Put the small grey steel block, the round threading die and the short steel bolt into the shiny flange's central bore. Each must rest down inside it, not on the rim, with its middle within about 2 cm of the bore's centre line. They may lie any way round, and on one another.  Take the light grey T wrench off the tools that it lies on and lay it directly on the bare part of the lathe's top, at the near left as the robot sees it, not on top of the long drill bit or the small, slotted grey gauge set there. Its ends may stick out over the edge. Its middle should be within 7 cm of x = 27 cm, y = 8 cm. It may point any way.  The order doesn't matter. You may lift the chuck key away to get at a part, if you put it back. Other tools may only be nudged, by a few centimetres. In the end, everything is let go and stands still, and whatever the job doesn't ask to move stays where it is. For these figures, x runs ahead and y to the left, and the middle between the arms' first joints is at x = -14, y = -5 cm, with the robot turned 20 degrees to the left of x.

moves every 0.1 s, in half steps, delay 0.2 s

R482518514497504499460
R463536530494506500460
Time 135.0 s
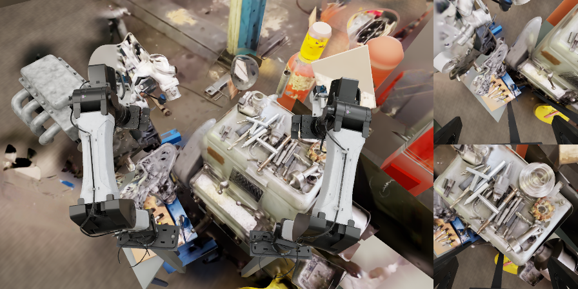C559 R574660361502589545600502493095 L438664369507590543599497490095

R449550545492510501460
R467532541498512501464
R472532544499516498474
R468532548501518497491
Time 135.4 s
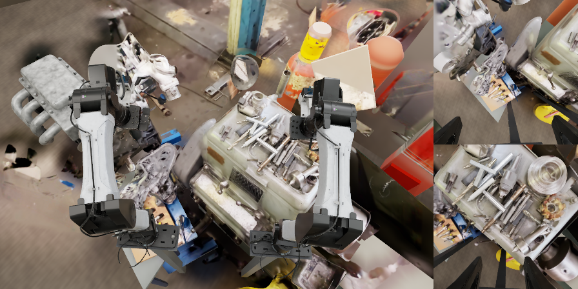C559 R567668365502592539600501492024 L438664369507590543599497490095

R453544554497516499500
R468534543500516500500
R471534544500518500500
R465534547500518500500
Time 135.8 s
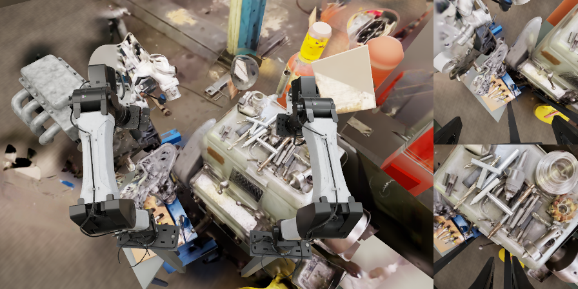C559 R560674370503594535599500489019 L438664369507590543599497490095

R451544555497516499500
R464534545499514498500
R466532544499516498500
R464530545502516499500
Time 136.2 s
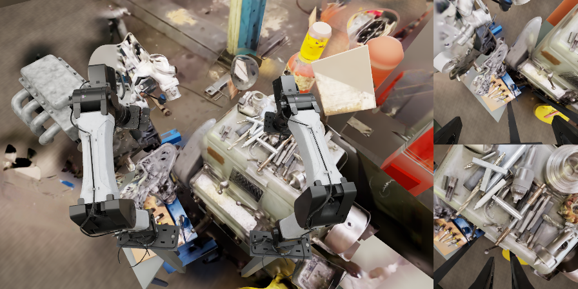C559 R553682377506595530599499483019 L438664369507590543599497490095

R451538555500516500500
R462526546502514499500
R462522550504514500500
R460520551504516500500
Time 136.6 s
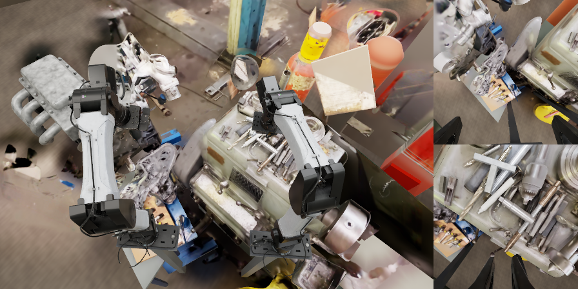C559 R547690381508596525598497479019 L438664369507590543599497490095

R449530560502516499500
R459526547500512500500
R459530543499512498500
R460528544499514498500
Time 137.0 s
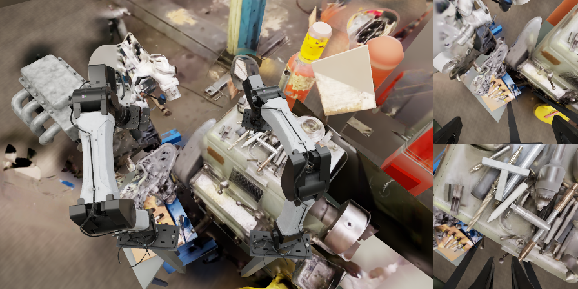C559 R540696388509597523597497475019 L438664369507590543599497490095

R448534553499514498500
R461530537497512499500
R463534532495512498500
R461532536495514498500
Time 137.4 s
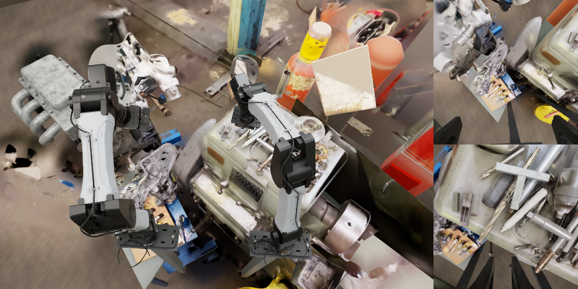C559 R533702395510597520595496471019 L438664369507590543599497490095

R449540545495514498500
R459536527495510498500
R464540523492512497500
R464538528492512497500
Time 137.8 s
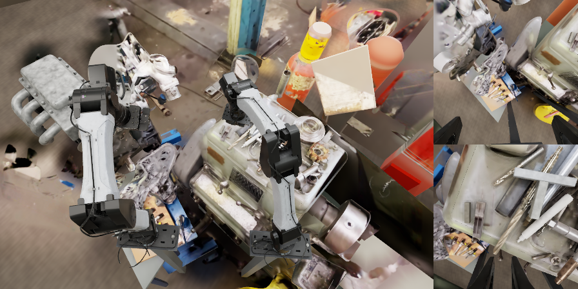C559 R526708402511598518594496466019 L438664369507590543599497490095

R456542540492512497500
R463540521490510496500
R471540510489508494500
R481532506490508496500
